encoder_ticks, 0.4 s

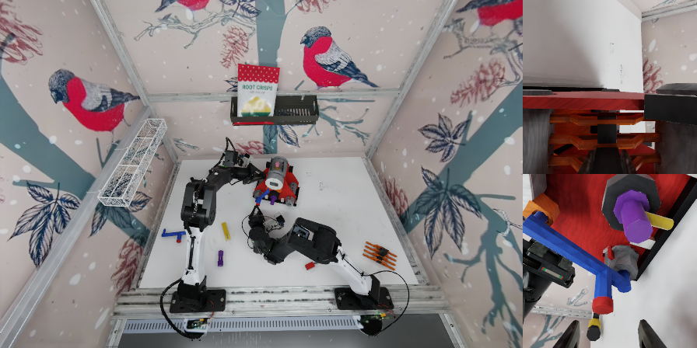R joints 65 137 65 64 61 82, 351 83 66, 99 6 -9, -7 -25 -96, 43. L joints -13 133 101 -17 55 -36, 517 59 120, 20 -88 -44, -10 -46 88, 18. Camera -124 54 897, 64 1 -77, -1 -100 -2
2782,3606,2788,2777,2738,2985,43,1903,3557,3201,1858,2678,1644,18

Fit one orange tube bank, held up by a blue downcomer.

2781,3602,2785,2777,2741,2986,39,1904,3558,3194,1904,2701,1638,3
